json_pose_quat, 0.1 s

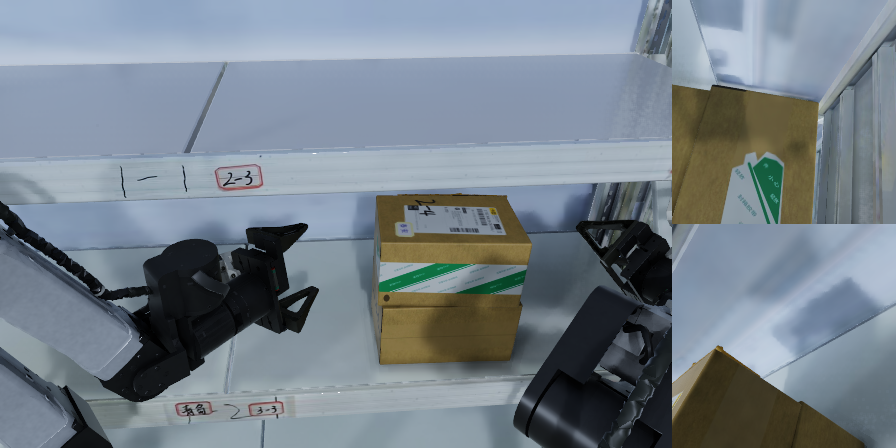R 226 -344 182, 93 37 -6, 20 -64 -74, 93. L 228 53 175, 73 -69 -1, 13 12 98, 93. Camera -346 50 573, 86 -6 -51, -7 -100 0
{"right": {"position": [0.226, -0.344, 0.182], "rotation": [0.390, -0.711, 0.165, -0.562], "gripper": 0.093}, "left": {"position": [0.228, 0.053, 0.175], "rotation": [0.669, 0.625, 0.337, 0.220], "gripper": 0.093}}

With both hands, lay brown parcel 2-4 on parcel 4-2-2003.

{"right": {"position": [0.225, -0.344, 0.183], "rotation": [0.391, -0.710, 0.164, -0.562]}, "left": {"position": [0.227, 0.055, 0.175], "rotation": [0.670, 0.623, 0.337, 0.221]}}
